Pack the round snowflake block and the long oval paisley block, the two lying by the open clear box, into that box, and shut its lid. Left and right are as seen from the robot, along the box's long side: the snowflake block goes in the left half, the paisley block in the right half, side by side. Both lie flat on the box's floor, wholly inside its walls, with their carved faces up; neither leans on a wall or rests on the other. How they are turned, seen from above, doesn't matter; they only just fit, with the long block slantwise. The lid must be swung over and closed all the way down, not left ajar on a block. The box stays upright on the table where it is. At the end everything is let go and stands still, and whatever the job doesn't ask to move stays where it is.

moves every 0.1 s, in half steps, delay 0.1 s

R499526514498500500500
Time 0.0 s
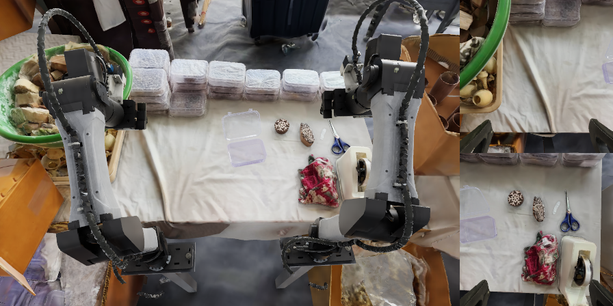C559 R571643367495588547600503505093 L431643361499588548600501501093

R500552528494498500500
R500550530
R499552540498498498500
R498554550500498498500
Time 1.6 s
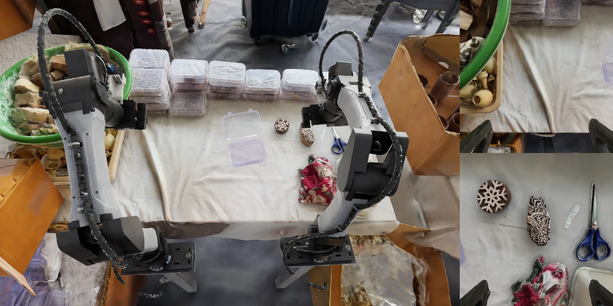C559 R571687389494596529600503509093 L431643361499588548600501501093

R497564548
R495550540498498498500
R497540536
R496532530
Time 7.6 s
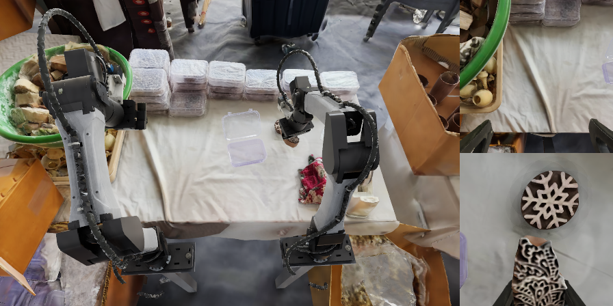C559 R550706392490598518592502539043 L431643361499588548600501501093

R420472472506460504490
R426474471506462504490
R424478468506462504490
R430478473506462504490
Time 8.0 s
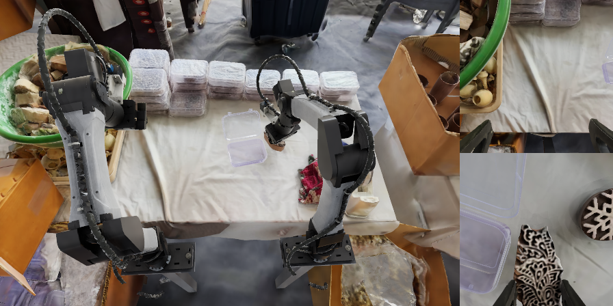C559 R537705388487598516583502555038 L431643361499588548600501501093

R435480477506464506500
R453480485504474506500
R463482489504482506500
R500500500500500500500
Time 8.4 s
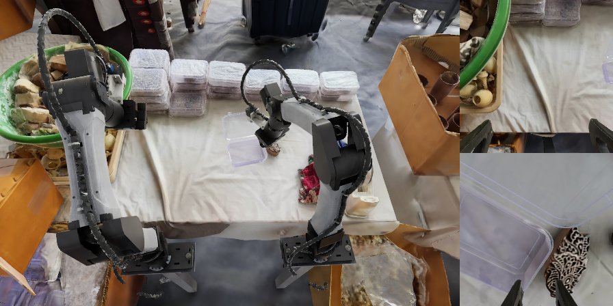C559 R529705385484598514574502567033 L431643361499588548600501501093

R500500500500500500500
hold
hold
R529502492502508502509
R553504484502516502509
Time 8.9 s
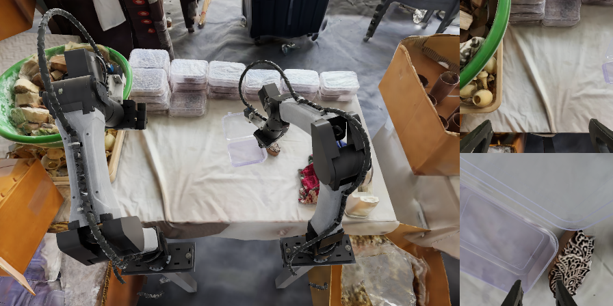C559 R528706384484598514573502568034 L431643361499588548600501501093

R574504475504522504513
R573488485510524505509
R552478498514518507505
R527492508514510505500
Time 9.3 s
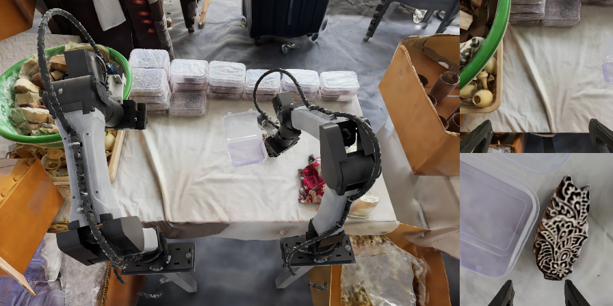C559 R539709378486598513580504560049 L431643361499588548600501501093

R513508511510506505500
R505512510508502505500
R501510516508502505500
R497510518506502504500
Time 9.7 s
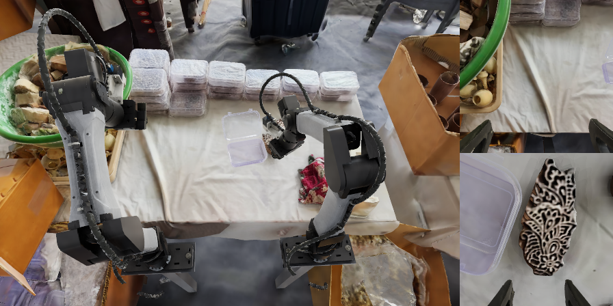C559 R541711378486598516582502558049 L431643361499588548600501501093

R497514518
R497516512
R495514514
R493508516
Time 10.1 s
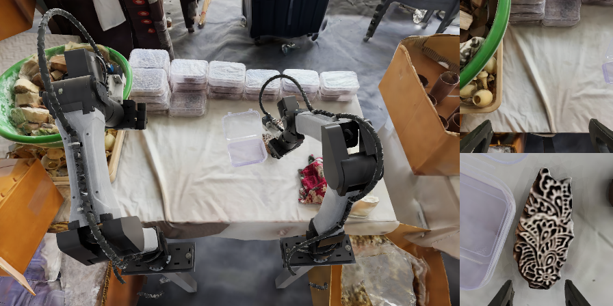C559 R541713380485597518582502558049 L431643361499588548600501501093

R491508519
R491502519
R493494520
R495490520506500504500
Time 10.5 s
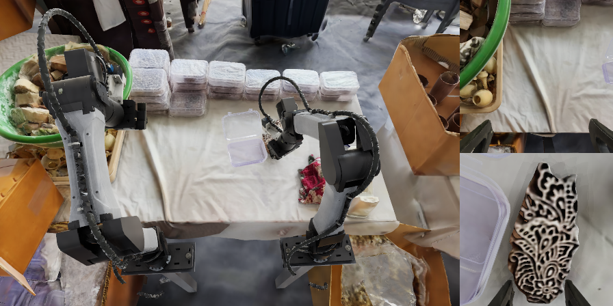C559 R541716381486598516582503557049 L431643361499588548600501501093

R495488518506500504500
R495488516
R495488514
R495490512
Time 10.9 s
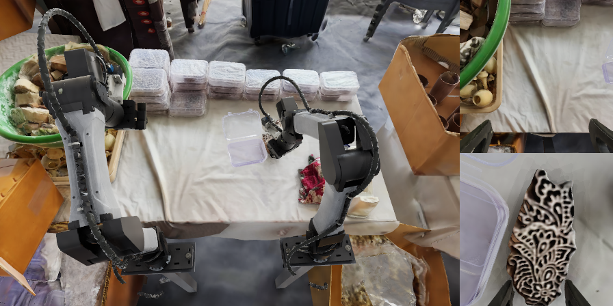C559 R541716381485597517582502557049 L431643361499588548600501501093

R495492508
R496496504
hold
hold
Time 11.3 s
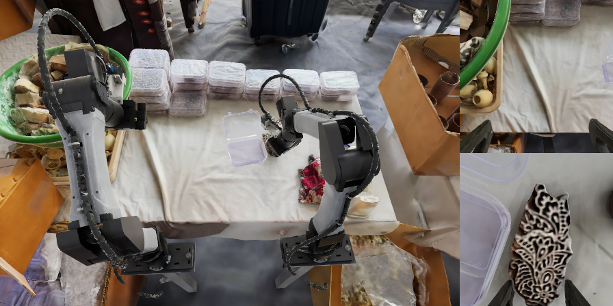C559 R540715383484597518582503557049 L431643361499588548600501501093

hold
hold
R500500500500500498485
R500500500500500498485
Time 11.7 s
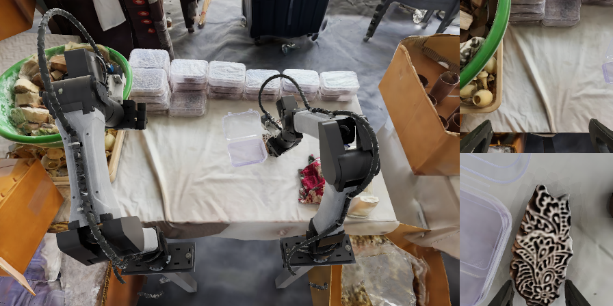C559 R540715383484597518582503557046 L431643361499588548600501501093

R502500500500500498492
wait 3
R520500499
R536500497
R551500494
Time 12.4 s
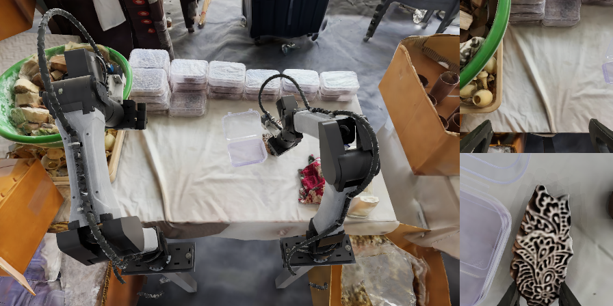C559 R540715383484597518582503557037 L431643361499588548600501501093

R557498490
R537498487
R519498483
R505498482498494502537
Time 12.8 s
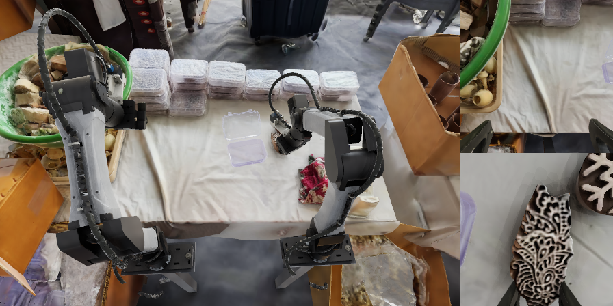C559 R548715384485597519583502555037 L431643361499588548600501501093

R503498482498496502537
R503498482498498502521
R501498482
R501498486
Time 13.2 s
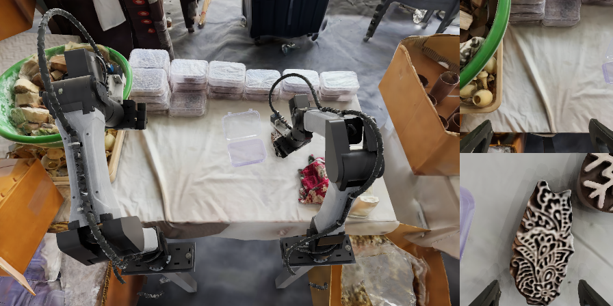C559 R548715383485597519582502557073 L431643361499588548600501501093

R499498492
R494500504498506502500
R489500511498512500500
R487502519500518500500
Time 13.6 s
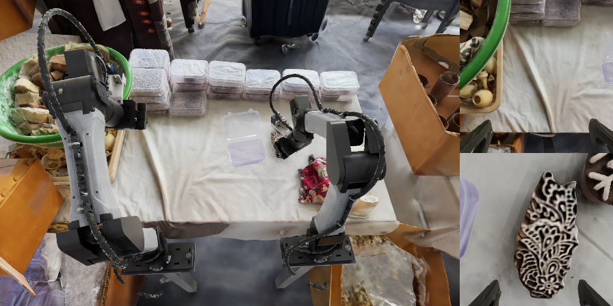C559 R548715382484597518583503556073 L431643361499588548600501501093

R484502529500522500500
R486504527500516498500
R486508527500516498500
R490512523498516496500
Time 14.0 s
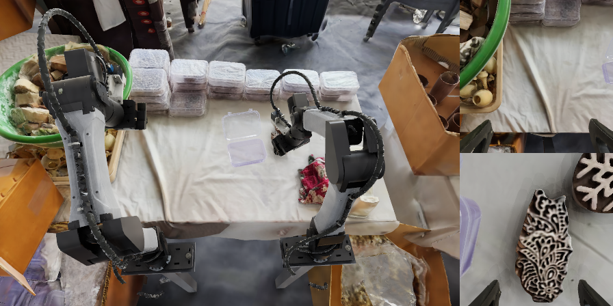C559 R547713384484597520586504550073 L431643361499588548600501501093

R490512525498516496500
R488510527498518496500
R488510527498518496500
R488512525498518496500
